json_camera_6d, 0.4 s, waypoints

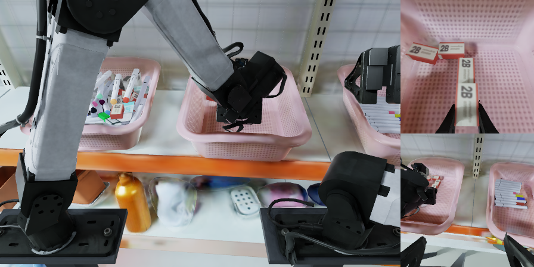R 262 -74 392, -1 -11 99, 100 -1 1, 92. L 96 -55 705, 11 -1 99, 99 4 -11, 23. Camera 425, -2 -78 -62
{"right": {"position": [0.262, -0.074, 0.392], "rotation": [-0.011, -0.994, -0.108, 1.000, -0.013, 0.013], "gripper": 0.092}, "left": {"position": [0.096, -0.055, 0.705], "rotation": [0.043, -0.999, -0.011, 0.993, 0.044, -0.109], "gripper": 0.023}}

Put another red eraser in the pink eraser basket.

{"right": {"position": [0.262, -0.074, 0.392], "rotation": [-0.011, -0.994, -0.109, 1.000, -0.012, 0.013], "gripper": 0.092}, "left": {"position": [0.094, -0.053, 0.706], "rotation": [0.042, -0.999, -0.012, 0.993, 0.043, -0.109], "gripper": 0.037}}
